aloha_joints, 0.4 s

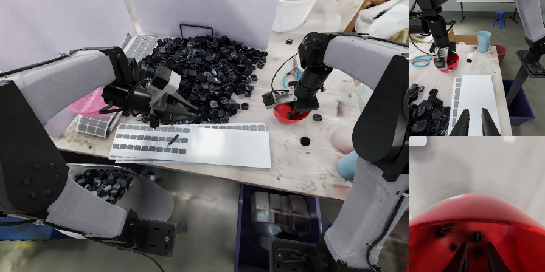R joints 4 127 100 -62 3 -95, 429 -206 25, 1 -4 -100, 99 15 1, 24. L joints 5 100 72 -77 72 107, 288 97 190, -1 -95 -31, -100 0 1, 17. Camera 56 5 553, 43 13 -90, 13 -99 -8
[0.091, 1.749, 1.251, -1.350, 1.258, 1.868, 0.18, 0.072, 2.219, 1.749, -1.077, 0.050, -1.659, 0.27]

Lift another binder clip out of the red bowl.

[0.091, 1.749, 1.251, -1.350, 1.258, 1.868, 0.18, 0.072, 2.242, 1.753, -1.081, 0.070, -1.668, 0.26]
